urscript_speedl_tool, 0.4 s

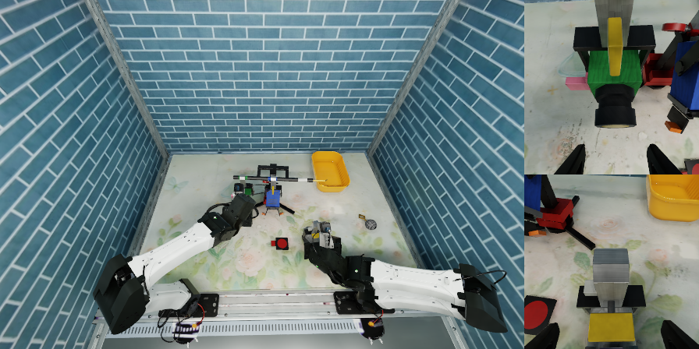R 212 783 329, -13 53 84, 99 0 15, 87. L -73 719 415, 9 70 71, 100 -4 -9, 54. Camera 877, 1 77 64, 100 -1 0

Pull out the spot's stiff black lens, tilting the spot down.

speedl(in_tool([0.000, 0.000, 0.000, 0.00, 0.00, 0.00]), a=5) # right
rq_move(10) # right
speedl(in_tool([0.002, 0.001, 0.022, -0.01, -0.01, 0.00]), a=5) # left
rq_move(103) # left
